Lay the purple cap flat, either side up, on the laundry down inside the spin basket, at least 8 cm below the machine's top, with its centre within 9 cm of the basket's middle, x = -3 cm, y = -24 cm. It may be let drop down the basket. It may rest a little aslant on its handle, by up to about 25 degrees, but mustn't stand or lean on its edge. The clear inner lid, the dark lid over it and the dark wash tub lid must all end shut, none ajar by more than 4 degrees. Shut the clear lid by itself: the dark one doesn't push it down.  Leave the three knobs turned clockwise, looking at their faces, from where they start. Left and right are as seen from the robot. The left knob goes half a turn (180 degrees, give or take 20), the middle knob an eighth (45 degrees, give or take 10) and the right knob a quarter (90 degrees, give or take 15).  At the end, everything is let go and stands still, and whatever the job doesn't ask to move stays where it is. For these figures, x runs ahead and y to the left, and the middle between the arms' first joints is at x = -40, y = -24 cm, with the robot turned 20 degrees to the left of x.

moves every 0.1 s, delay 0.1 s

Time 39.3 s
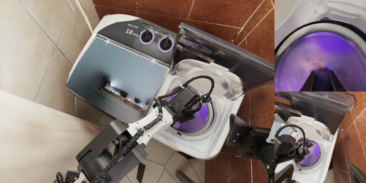C571 R565605267513565575599500483094 L546681289553583518534499406025

L497521500
L497513500
L497510501
L497510500
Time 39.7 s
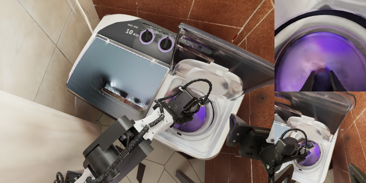C571 R565605267513565575599500483094 L546686288553583518534499406025

L496513499
L495516499
L495516498
L495512499
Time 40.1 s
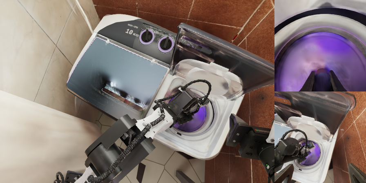C571 R565605267513565575599500483094 L546688289554582519534499406025

L495508499
L495505499
L495505499
L495506498
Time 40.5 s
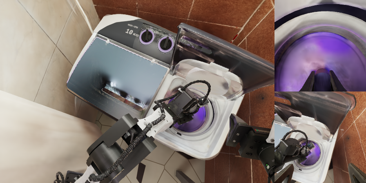C571 R565605267513565575599500483094 L547689289554582519534499406025

L494506498
L496505499
L498501500
L501499501
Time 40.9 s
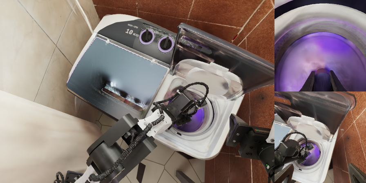C571 R565605267513565575599500483094 L545691288554582519534499406025

hold
hold
hold
L499500499499500500531
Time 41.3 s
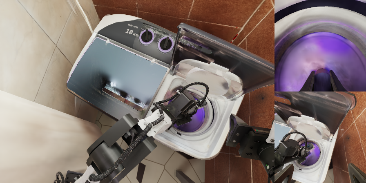C571 R565605267513566574599500483094 L546691288555582519534500406025

L499500499499500500531
L500500500499500500526
hold
hold
